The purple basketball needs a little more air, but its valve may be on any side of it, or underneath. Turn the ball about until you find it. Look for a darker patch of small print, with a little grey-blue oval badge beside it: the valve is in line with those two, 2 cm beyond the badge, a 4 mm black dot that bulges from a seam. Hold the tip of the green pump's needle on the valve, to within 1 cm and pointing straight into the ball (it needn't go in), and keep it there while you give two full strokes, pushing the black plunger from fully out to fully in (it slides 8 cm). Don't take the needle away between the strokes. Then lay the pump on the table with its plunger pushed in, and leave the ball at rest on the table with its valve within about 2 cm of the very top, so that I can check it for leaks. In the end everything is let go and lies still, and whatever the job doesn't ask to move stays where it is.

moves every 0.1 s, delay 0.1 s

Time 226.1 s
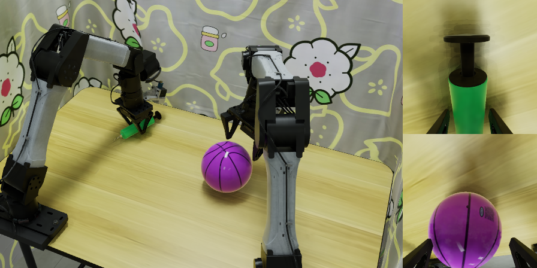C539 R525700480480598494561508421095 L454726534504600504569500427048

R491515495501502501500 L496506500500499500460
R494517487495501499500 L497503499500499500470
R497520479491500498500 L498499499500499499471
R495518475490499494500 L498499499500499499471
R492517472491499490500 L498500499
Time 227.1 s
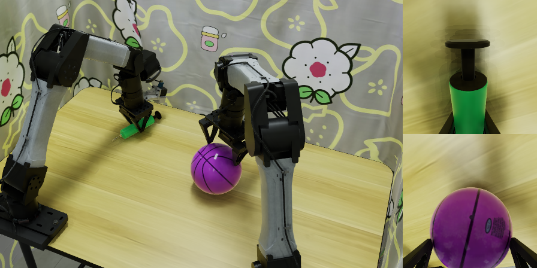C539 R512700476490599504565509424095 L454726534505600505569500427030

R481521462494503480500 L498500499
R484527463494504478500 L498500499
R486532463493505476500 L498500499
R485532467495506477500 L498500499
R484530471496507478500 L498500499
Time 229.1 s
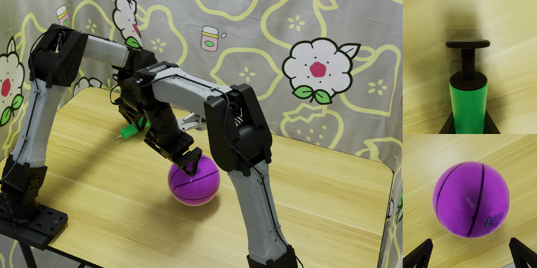C539 R487695460523597510563493423095 L454726534506600505569499428030

R504490494499501497500
R504492494498501497500
R504492494499501497500
R503491495499501497500
R503492495499501497500
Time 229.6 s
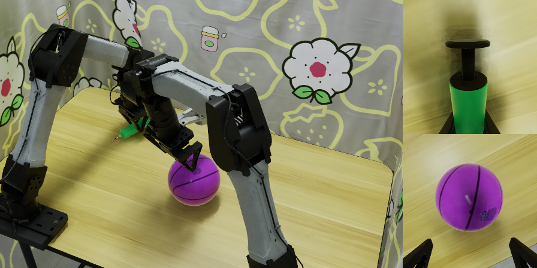C539 R488691460523597510563493423095 L454726534506600505569499428030

R504494496
R504497496499501498500
R505499496
R504499497
R504499497
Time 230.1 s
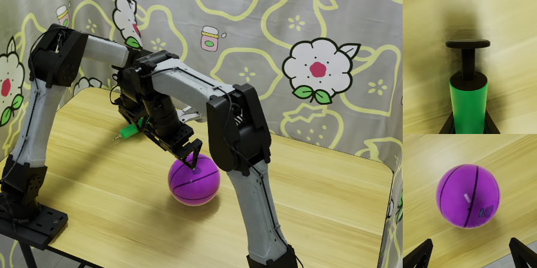C539 R488689460523597510563493423095 L454726534506600505569499428030

R504500497
R504499497
R504499497
R504499497
R504499497
R504499497
R503500498
R503500499
R502500499
R502500499
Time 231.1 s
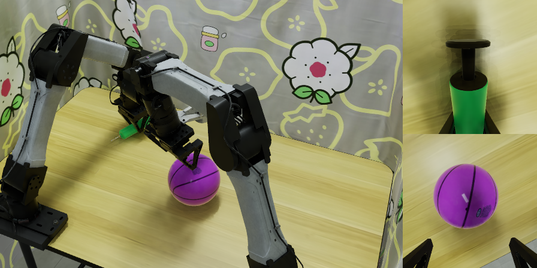C539 R488689459524597509562492422095 L454726534506600504569499428030

R502500499
R502500500
R502500500
R502500499
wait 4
R505500503500500503500
R509501506498500507500
R511502509498500510500
R510499512499500513500
R506496512500499513500
R501495510500498513500
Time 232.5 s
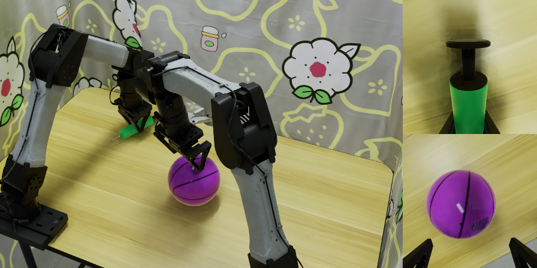C539 R493691461518598503560491421095 L454726534505600504569499428030

R498496508501497510500
R499497506501497510500
R500496507501497510500
R502495508502498510500
R501494508503498509500
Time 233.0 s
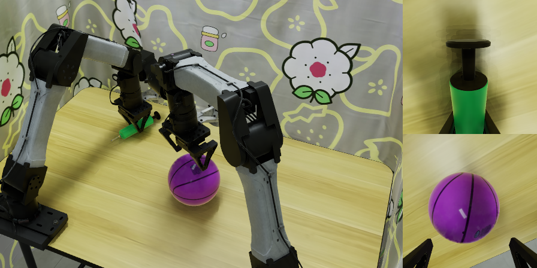C539 R495692463510599501561494421095 L454726534505600504569499428030

R499495505503498507500
R496495504502498504500
R496494504502498504500
R496494504502498503500
R497494504502499503500
R497494504503499503500
R497494504503499503500
R497494504503499503500
R498494505503499503500
R498494505503499503500
R498494505502499503500
R498494505503499503500
R498494504503499503500
R497494504503499503500
R497494504502499503500
R498499505503499505500
R499504505503500506500
R499513505502500507500
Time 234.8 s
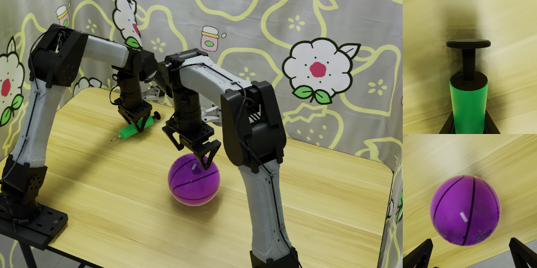C539 R495693463508600500562495422095 L454726534505600504569499428030

R498518506502500507500
R498518506502500506500
R499520503500500504500
R502523496495499500500
R506526489491499498500
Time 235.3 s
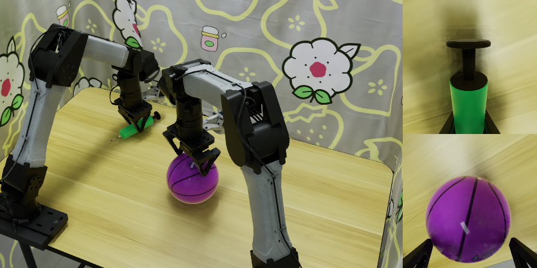C539 R494699466502600504561502421095 L454726534505600504569499428030

R513523487489499498500
R517521487489499500500
R520521487489499502500
R521521487489499502500
R517519488490499500500
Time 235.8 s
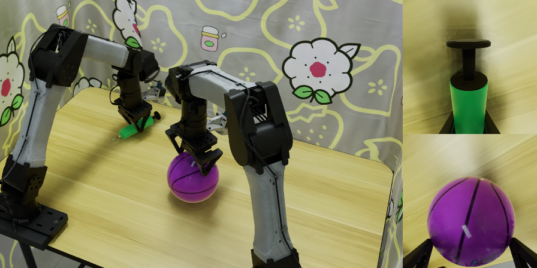C539 R495700467496600504560506421095 L454726534506600504569499428030

R513517487491498498500
R509512488493498497500
R508506491495498498500
R507497492496498498500
R507487493497498499500
R507478493497499499500
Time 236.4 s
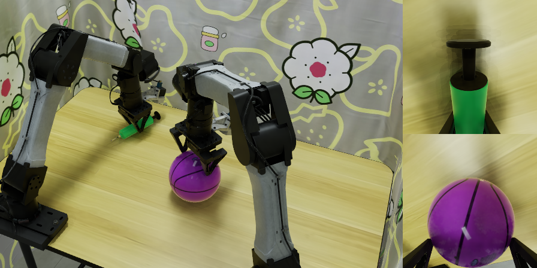C539 R497699468494600503560506421095 L454726534506600504569499428030

R507471496
R504469501499499500500
R503472501498499499500
R503477500497499499500
R503483499497499499500
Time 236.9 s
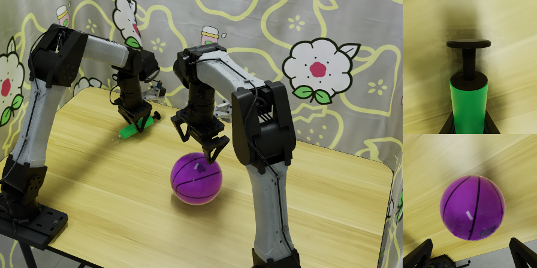C539 R498688467495600502560504420095 L454726534506600504569499428030

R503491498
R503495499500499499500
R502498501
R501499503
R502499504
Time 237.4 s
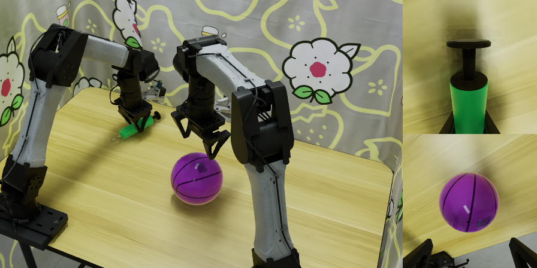C539 R498686466496600499560502420095 L454726534506600504569499428030

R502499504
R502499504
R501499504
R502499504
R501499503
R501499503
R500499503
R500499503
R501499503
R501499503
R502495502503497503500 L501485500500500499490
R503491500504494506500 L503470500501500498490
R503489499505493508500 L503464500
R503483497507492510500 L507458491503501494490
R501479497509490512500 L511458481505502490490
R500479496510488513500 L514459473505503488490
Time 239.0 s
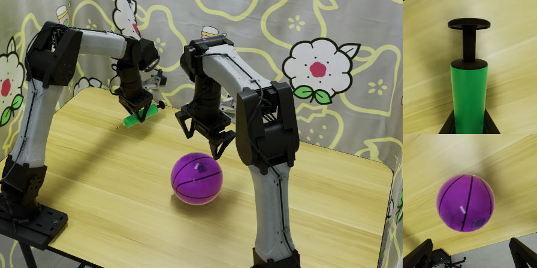C539 R501683464492600501565506424095 L455714535510599510570500428021

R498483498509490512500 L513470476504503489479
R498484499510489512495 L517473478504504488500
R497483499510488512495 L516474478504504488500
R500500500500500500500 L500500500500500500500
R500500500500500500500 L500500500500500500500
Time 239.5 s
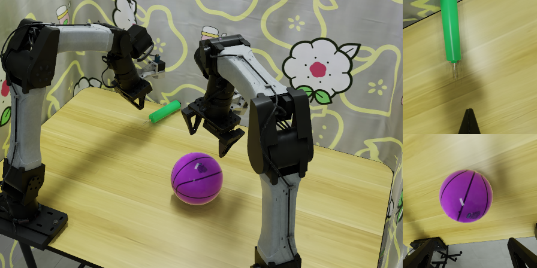C539 R503680461483598506570516431091 L459702529523596516567497426000

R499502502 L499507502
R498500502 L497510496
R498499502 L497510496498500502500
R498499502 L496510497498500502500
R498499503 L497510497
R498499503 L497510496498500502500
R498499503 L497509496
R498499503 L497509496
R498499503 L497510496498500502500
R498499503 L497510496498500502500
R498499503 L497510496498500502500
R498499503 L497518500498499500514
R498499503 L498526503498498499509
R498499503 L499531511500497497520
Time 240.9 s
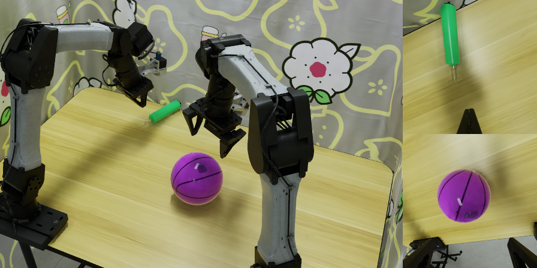C539 R504680461484599504570514430091 L460702529524596517567497426007

R498499502 L502532519503497495512
R499499502 L505533523505497494522
L507532524506497493515
L507524518505498494508
L507521517505498494515
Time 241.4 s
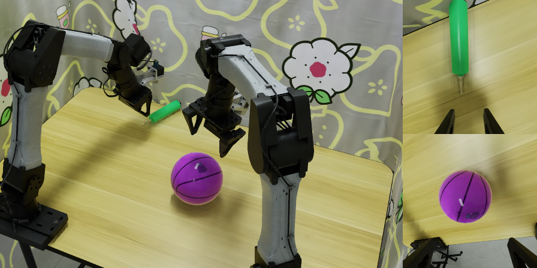C539 R504680462484599505570515430091 L460713535527594523570497429037

L507519516505499494515
L506521515504499495508
L504520511502499496500
L503518509502499497509
L503516508502499497509
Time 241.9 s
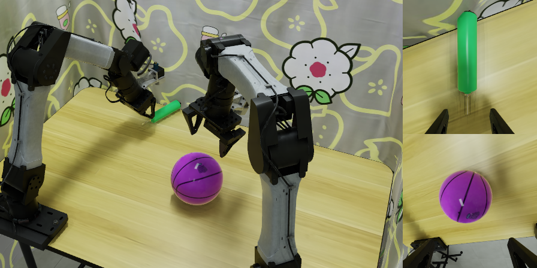C539 R504680462484599505570515430091 L461716540531591529571498430053

L502516507502499497505
L501517506
L501512504
L502506504501501499500
L502505502
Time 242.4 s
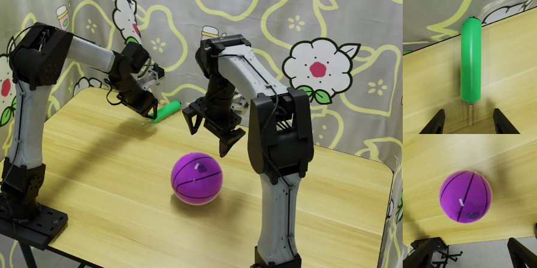C539 R504680462484598505570515430091 L462718542532589532572499430060

L501505502
L501505501
L501506501
L501506501
L501506501
L500506501
L500506501
L501506500
L501506501
L500506501
L500506501
L501506500
L507510504500501499500
L513513508500502498500
L517522512500502498492
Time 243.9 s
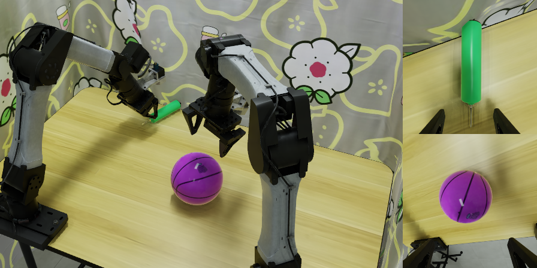C539 R504680462484598505570515430091 L462718543533589533572499430060

L519528514501502498492
L517527512501501498493
L515523511
L513513508502501498495
L500500500500500500500
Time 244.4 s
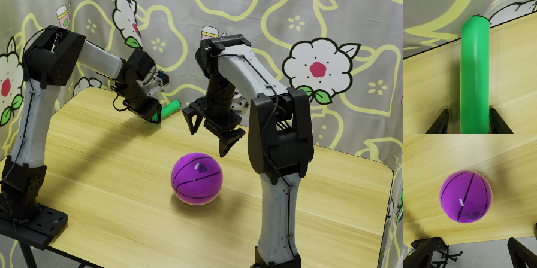C539 R504680462484598506570516430091 L465726546532589532572499431049

L500500500
L498501499
L500500498
L501500497
L501501498
L501501498
L501501498
L501500498
L501500498
L501500498
L500500498
L500500498
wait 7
L498503499499500501460
L496505500499500503460
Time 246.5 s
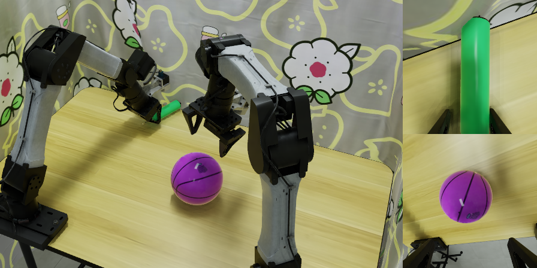C539 R504680462484598506570516430091 L465726546533589532572499431039

L498494499501500499470
L499483497503501495470
L494478491505501494470
L490474487506501493490
L486477488507501493490
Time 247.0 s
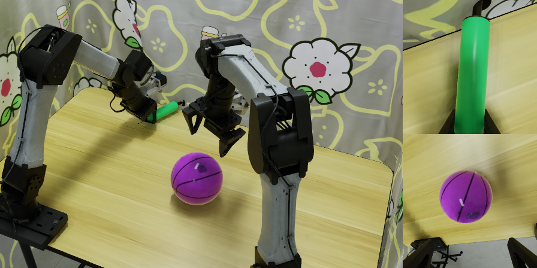C539 R504680462484598506570516430091 L463724542533589532572498431031

L484483489506501494490
L482489488506501495490
L481492486505501496490
L482492485505502496490
L482491486505502496490
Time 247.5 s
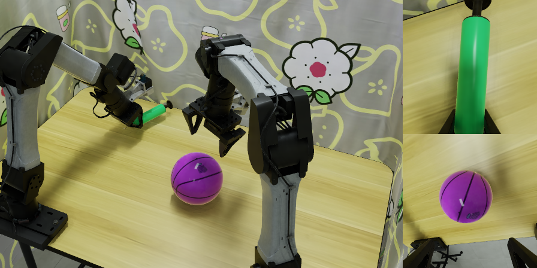C539 R504680462484598506570516430091 L453722533535588533573497431031

L486500491503501499490
L490508495500501502490
L493513499498501504490
L494513501498500504490
L497512504499501504490
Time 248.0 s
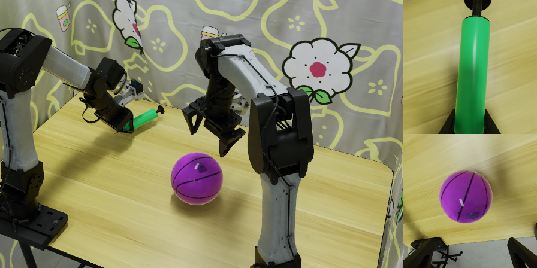C539 R504680462484598506570516430091 L448722527534588532572498431031

L501508509500501503490
L503504510
L504504510
L503506507
L502510505
